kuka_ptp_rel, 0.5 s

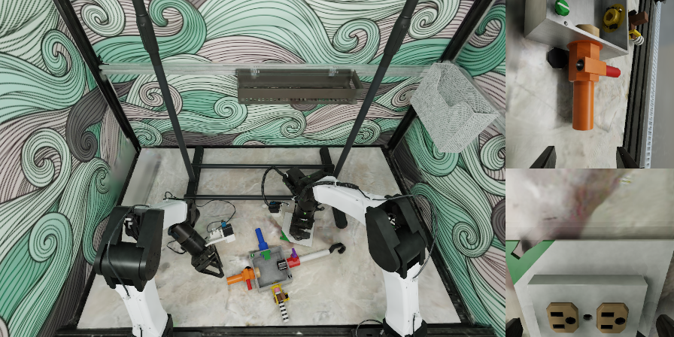R joints 31 123 91 -60 -1 -44, 345 -102 39, -1 1 -100, 96 -27 -1, 96. L joints -6 109 57 -69 43 67, 192 166 57, -46 -64 -62, -68 -20 70, 45. Camera -52 74 844, 63 -1 -78, -1 -100 1

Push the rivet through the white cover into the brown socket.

R: PTP_REL {A1 -1.35, A2 -5.16, A3 -0.54, A4 -5.44, A5 -1.00, A6 6.39}
R: GRIP(96.8)
L: GRIP(44.6)
